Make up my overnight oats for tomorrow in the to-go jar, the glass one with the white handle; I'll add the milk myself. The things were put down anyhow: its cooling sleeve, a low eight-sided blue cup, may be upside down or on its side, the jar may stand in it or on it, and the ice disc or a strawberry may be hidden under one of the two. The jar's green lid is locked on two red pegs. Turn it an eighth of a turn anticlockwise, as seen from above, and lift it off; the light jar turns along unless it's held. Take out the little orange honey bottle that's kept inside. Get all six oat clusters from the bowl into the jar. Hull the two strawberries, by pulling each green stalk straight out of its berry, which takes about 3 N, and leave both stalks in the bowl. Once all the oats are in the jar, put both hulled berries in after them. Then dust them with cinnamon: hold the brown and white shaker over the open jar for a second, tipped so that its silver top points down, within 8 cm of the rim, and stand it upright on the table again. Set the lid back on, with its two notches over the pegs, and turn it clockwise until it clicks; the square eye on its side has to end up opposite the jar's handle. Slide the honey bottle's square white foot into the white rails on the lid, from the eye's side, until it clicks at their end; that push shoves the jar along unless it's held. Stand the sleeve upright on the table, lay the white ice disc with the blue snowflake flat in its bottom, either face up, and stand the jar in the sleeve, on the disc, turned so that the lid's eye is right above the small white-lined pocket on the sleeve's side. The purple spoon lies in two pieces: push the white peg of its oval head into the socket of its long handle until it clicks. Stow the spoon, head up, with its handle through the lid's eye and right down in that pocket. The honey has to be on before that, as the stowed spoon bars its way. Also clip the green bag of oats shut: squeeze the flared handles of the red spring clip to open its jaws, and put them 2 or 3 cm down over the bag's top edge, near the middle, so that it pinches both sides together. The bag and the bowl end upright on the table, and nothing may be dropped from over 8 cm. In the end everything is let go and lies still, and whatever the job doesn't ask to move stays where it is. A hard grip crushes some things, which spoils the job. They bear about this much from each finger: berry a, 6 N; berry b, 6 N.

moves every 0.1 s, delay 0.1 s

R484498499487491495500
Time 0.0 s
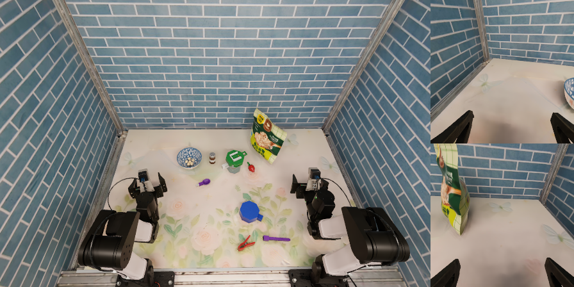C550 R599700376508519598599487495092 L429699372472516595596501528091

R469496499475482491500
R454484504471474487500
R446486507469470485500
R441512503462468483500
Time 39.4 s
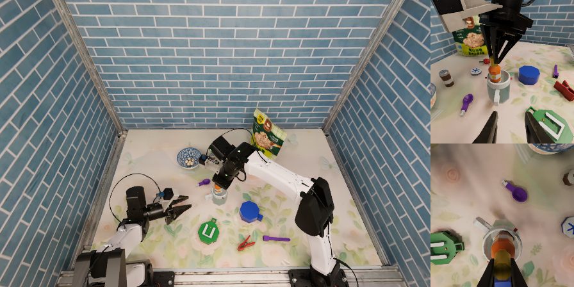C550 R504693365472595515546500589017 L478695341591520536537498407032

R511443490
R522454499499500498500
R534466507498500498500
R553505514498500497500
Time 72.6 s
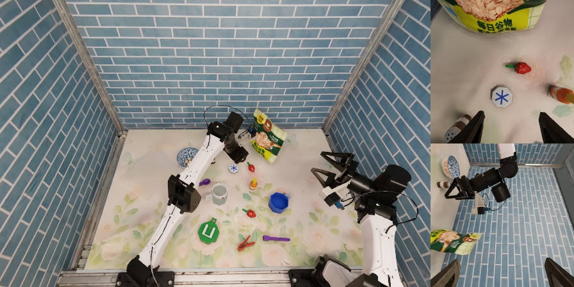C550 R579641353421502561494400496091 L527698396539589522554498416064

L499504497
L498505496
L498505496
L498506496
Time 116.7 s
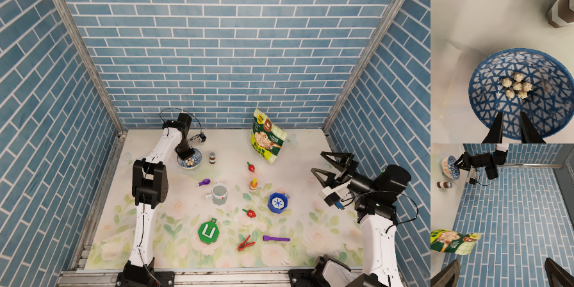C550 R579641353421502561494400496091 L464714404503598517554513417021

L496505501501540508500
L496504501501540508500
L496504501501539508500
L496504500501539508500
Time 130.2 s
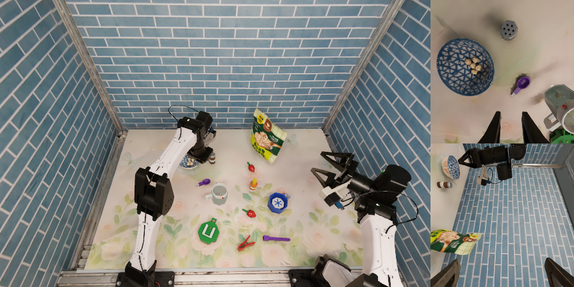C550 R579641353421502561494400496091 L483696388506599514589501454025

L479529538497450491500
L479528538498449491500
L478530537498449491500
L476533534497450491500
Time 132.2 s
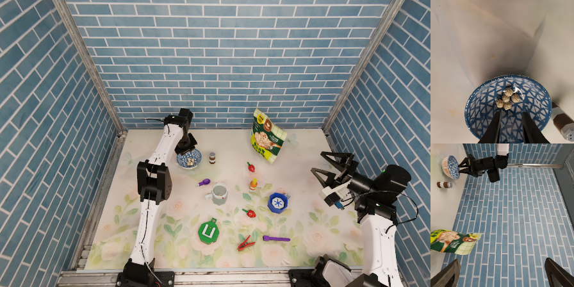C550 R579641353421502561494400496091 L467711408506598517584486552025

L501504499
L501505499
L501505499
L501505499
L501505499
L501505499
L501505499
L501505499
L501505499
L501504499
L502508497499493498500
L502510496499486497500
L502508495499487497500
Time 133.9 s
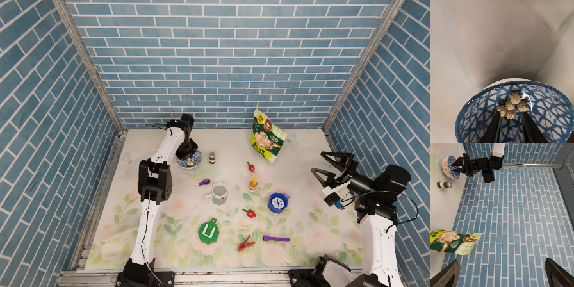C550 R579641353421502561494400496091 L468719406505599512578488562025

L501496507505499499500
L501500508505499499500
L501500506504500499500
L501501505503500499500
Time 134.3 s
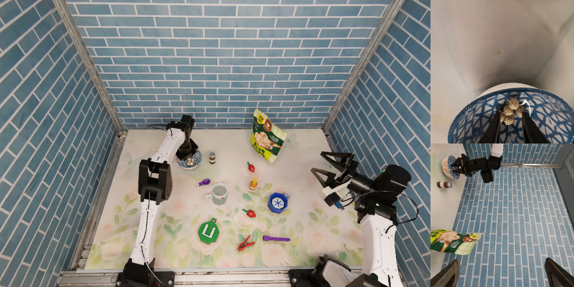C550 R579641353421502561494400496091 L468721407505599514577487562025

L500501506
L500504505
L500507504
L499510503
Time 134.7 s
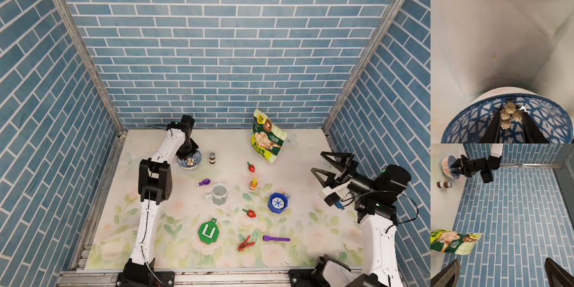C550 R579641353421502561494400496091 L469721409506598516577485562025

L499513502
L499515501
L499513501
L498511500
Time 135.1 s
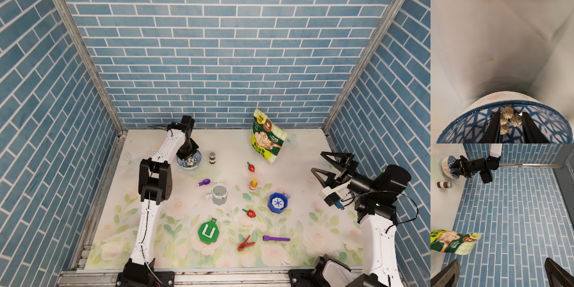C550 R579641353421502561494400496091 L469722410506598517577484562025

L498508500
L498507499
L498506499
L498506499
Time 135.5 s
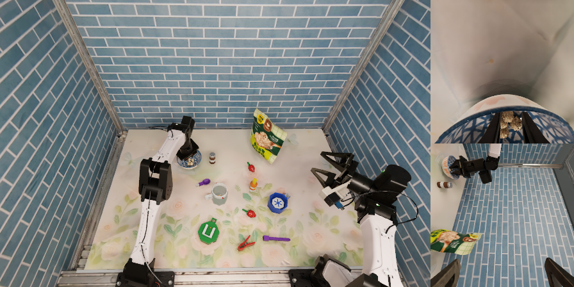C550 R579641353421502561494400496091 L469723410506598517577484562025

L498505499
L498505499
L498505499
L498505499
L498505499
L498505499
L498504499
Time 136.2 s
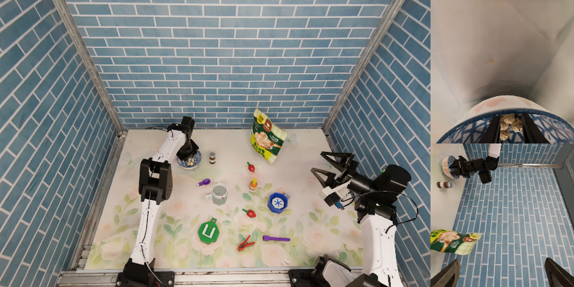C550 R579641353421502561494400496091 L469724410506598517577484562025

hold
hold
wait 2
L500500500500500501495
L500500501500500501495
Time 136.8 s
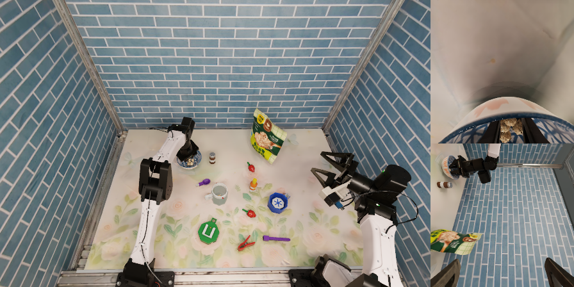C550 R579641353421502561494400496091 L469725409506598516577485562025

L500500501500500500495
L499500501500500500495
L499500501500500500495
L500499501500500501495
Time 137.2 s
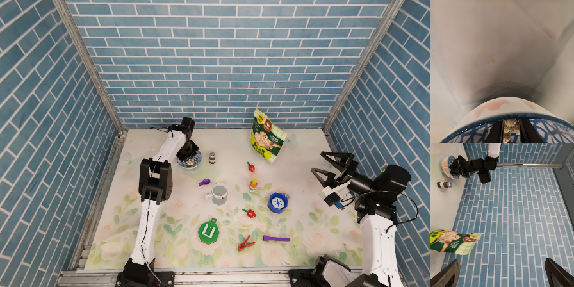C550 R579641353421502561494400496091 L469725409506598516577485562018

L500500500500500500495
L500500500500500500495
L499499501500500500495
L500499501500500500495
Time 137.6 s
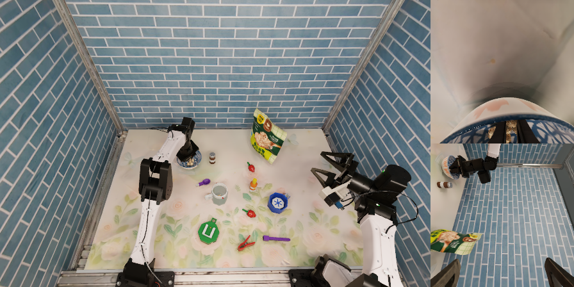C550 R579641353421502561494400496091 L469725409506598516577485562012

L500499501500500500495
L500499500500500500495
L500499500500500500508
hold
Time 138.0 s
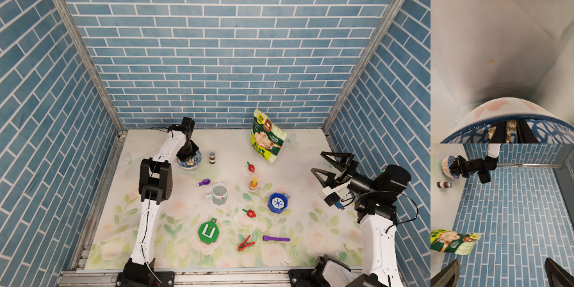C550 R579641353421502561494400496091 L469725409506598516577485562012

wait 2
L498473491499500501500
L496446481497500501500
L510430474499500500500
L525420471503501499500
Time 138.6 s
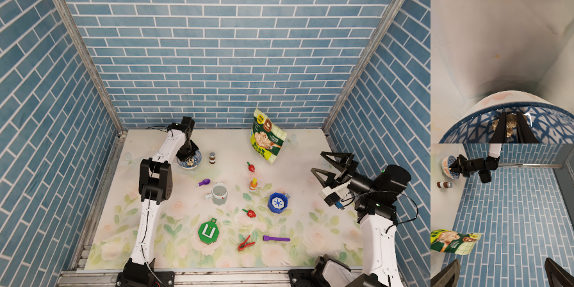C550 R579641353421502561494400496091 L468721408506599514577487562012

L542424458502502498500
L554427450502502497500
L556439444501501497500
L552450440500500497500
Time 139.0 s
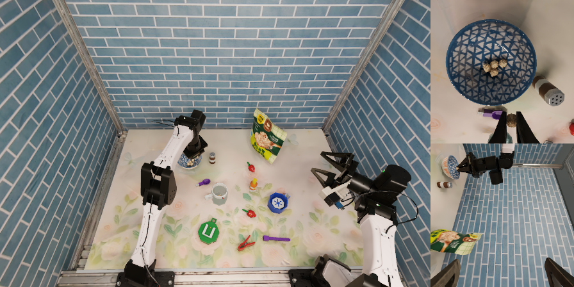C550 R579641353421502561494400496091 L483704397508599515580485559012

L545466433499499497500
L541478429498498497500
L538492428499498497500
L539499432501497496500
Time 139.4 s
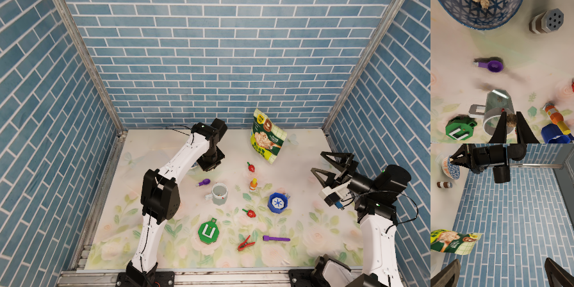C550 R579641353421502561494400496091 L499698375508599509582488556012

L526497457503497496500
L514491482504495496500
L504485503505495496500
L497484507505495496500
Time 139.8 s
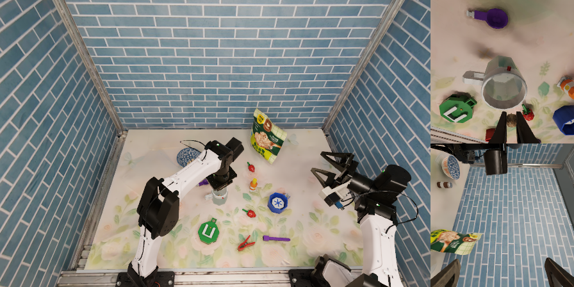C550 R579641353421502561494400496091 L508701359509599506583489555012

L497501505504497497500
L498519503504497497500
L497527501503498498500
L499525504504498498500
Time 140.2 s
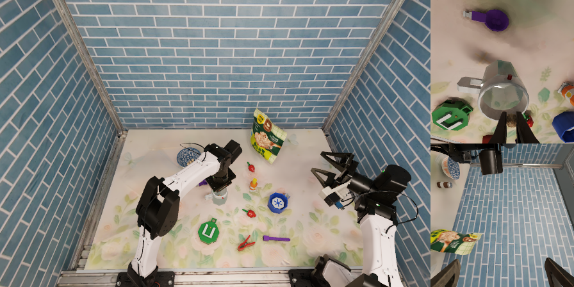C550 R579641353421502561494400496091 L507707359509599506582489556012

L503506508506498496500
L504496509506498496500
L503490508505498497500
L501489505504498498500
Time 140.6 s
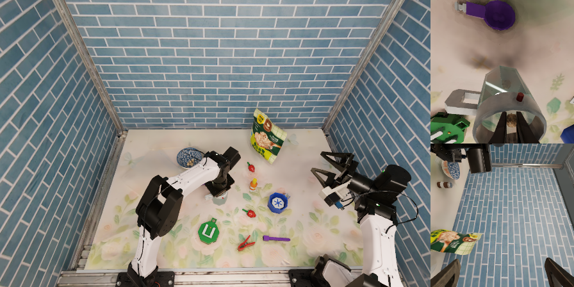C550 R579641353421502561494400496091 L507714359510599508582487556012

L499489503503498498500
L498489503503498499500
L498489502
L497489502
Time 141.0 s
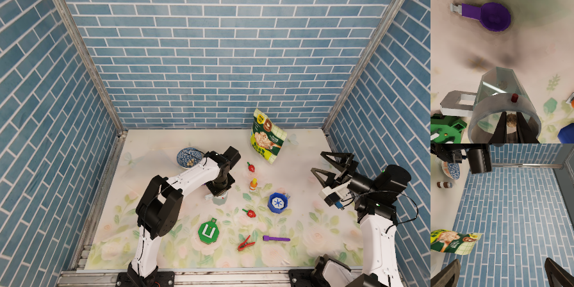C550 R579641353421502561494400496091 L508714360511599509581486557012

L497490502
L497489502
L497490501
L497490501
L497490501
L497489501
L497489501
L497489502
L498489502
L498489502
L498489502
L498489502
L498489502
L498490502
L498492502
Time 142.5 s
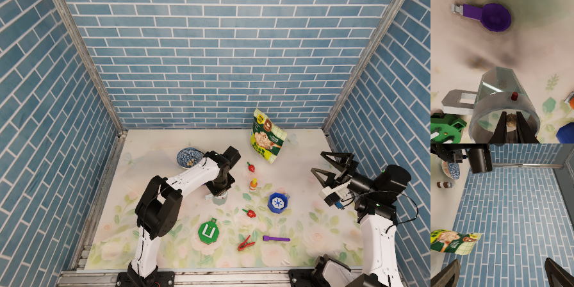C550 R579641353421502561494400496091 L508713360511599510581485557012

L498496501
hold
hold
hold
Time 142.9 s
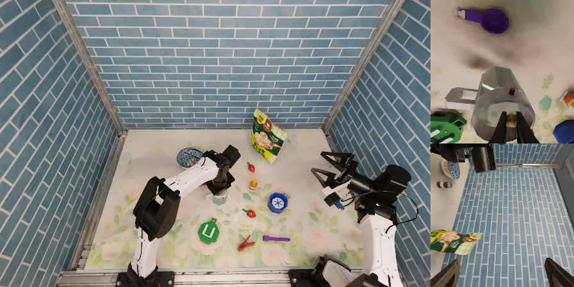C550 R579641353421502561494400496091 L508711360512599512580484557012

L499501500499500500514
L499501500499500500508
hold
hold
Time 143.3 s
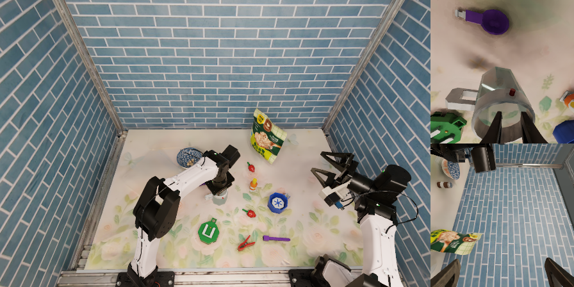C550 R579641353421502561494400496091 L508711360512599512580484558022

hold
hold
hold
L497470496498501501500
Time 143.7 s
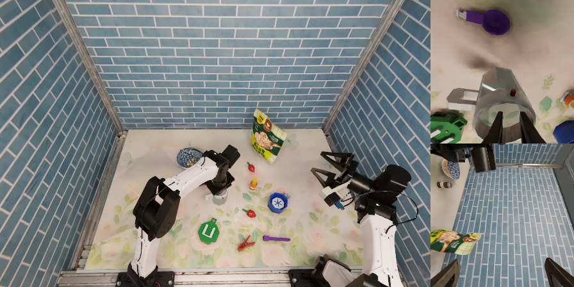C550 R579641353421502561494400496091 L507711360512599511580484558020

L495439493496501503500
L494421503499505502500
L490424509500510502500
L475465523499522508500
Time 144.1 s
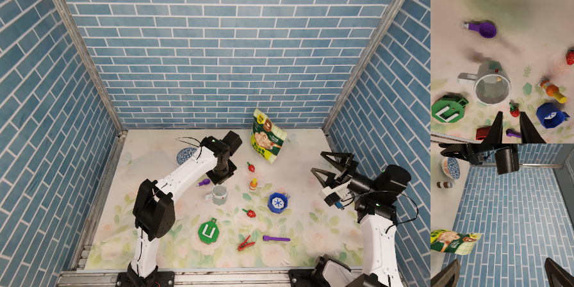C550 R579641353421502561494400496091 L509689364515597517580478556020

L465500537498533514500
L460530548499541517505
L460541553501547516505
L461544553503550515505
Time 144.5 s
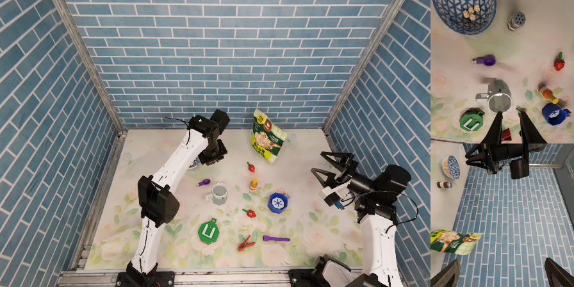C550 R579641353421502561494400496091 L497683377511598516592484535023

L464543556505552513500
L463545556506552512500
L463547556507552511500
L469553551506546510500
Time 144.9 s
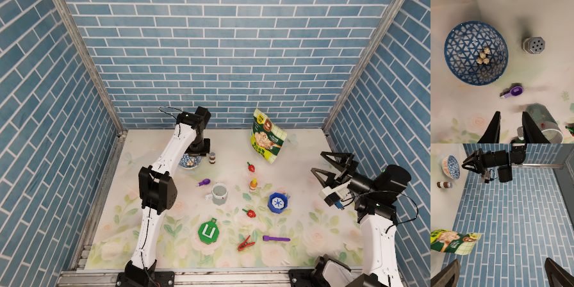C550 R579641353421502561494400496091 L481696392506599513600495492026

L476557549506541509500
L491543536506529506500
L501527525505519503500
L508511515505512501500
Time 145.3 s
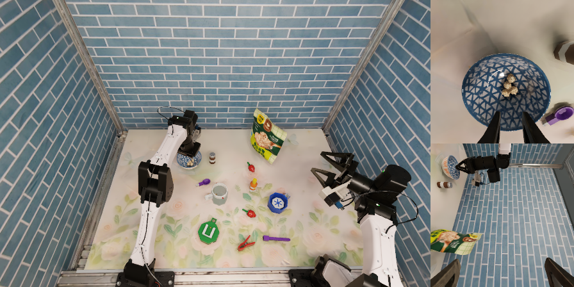C550 R579641353421502561494400496091 L470710403503599513592503461026

L508506511504508500500
L508506509503505499500
L508507508502504499500
L508507507502503499500
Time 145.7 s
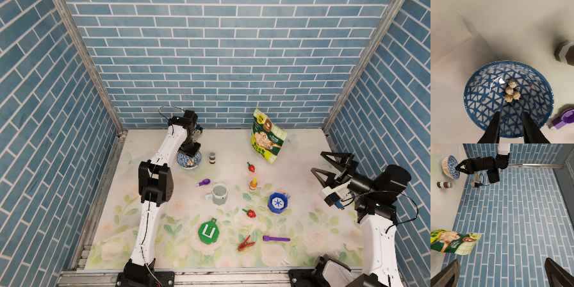C550 R579641353421502561494400496091 L470711404503599514590504456026

L507507507502503499500
L507507507502503499500
L507507507502503499500
L507507507
L507507506
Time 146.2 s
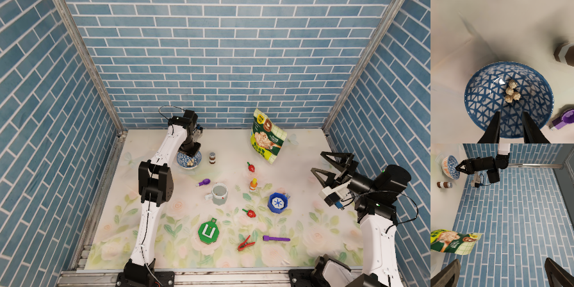C550 R579641353421502561494400496091 L470711404503599515589504455026

L507507506
L507507506
L507508506
L506508506
L506507506
L506508506
L507508506
L506508506
L506507506
L506507506
L507508506
L506508506
L506507506
L508511504502509501500
L510514503502517503500
L509514503502516502500
L510507504502512501500
L510502506503508500500
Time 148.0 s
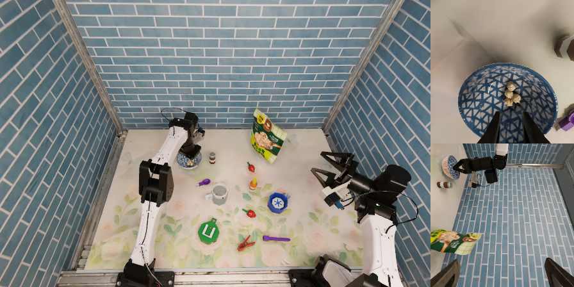C550 R579641353421502561494400496091 L470714404502599513584505447026

L509501506503505500500
L509509508503504499500
L509516510504504499500
L509521510503503499500
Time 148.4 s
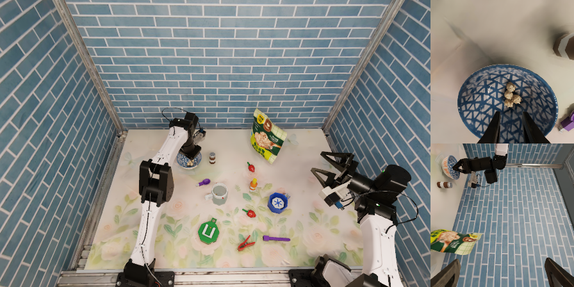C550 R579641353421502561494400496091 L470714404503599514583506444026

L508520508502503499500
L508516509503503499500
L508518508502503499500
L507521506
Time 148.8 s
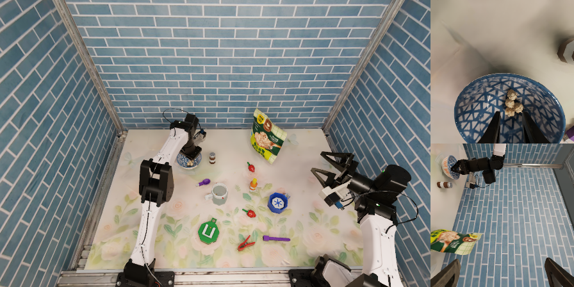C550 R579641353421502561494400496091 L471717406503599516583506444026

L506521506
L506522506
L505524505
L505525505
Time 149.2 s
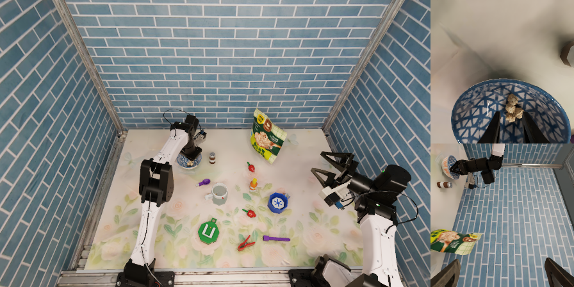C550 R579641353421502561494400496091 L471719406503599517582507444026

L505524503
L505521503
L505520503
L505519503
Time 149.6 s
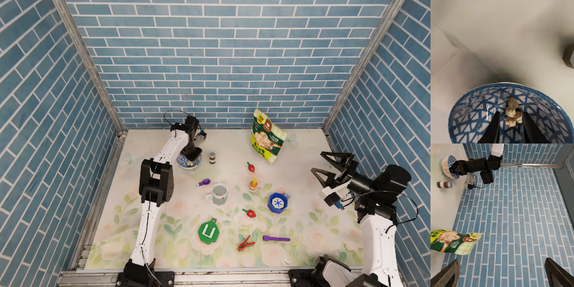C550 R579641353421502561494400496091 L471720407503598517582507444026

L505519503
L505519502
L505519502
L504519502
L504518502
L504518502
L505518502
L505518502
L505518502
L504518502
L504518502
L505518502
L505518502
L505518502
L504518502
L505518502
L505518502
L505518502
L505518502
L504518502
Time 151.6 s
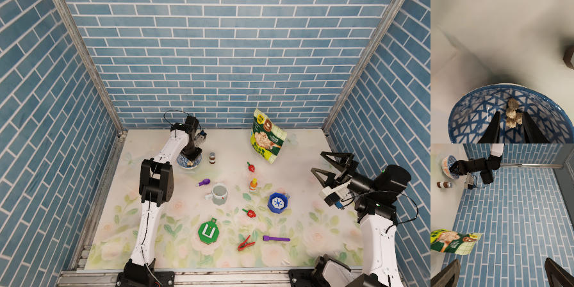C550 R579641353421502561494400496091 L471720407503598517582507444026

L504516501
L504510501
L504505501
L505507501
